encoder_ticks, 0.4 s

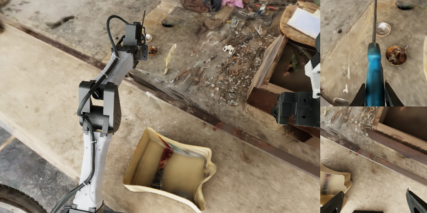R joints -13 78 100 -85 -7 -11, 278 -262 318, 47 2 -88, 0 -100 -2, 92. L joints -3 152 135 -25 -8 -1, 686 207 88, 75 11 -65, 7 -99 -8, 27. Camera 9 2 729, 53 9 -85, 12 -99 -3
1900,2940,3181,1084,1972,1925,92,2012,3772,3584,1764,1957,2033,27

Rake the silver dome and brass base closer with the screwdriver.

1900,2940,3181,1084,1972,1925,92,2093,3750,3548,1795,2086,2212,0
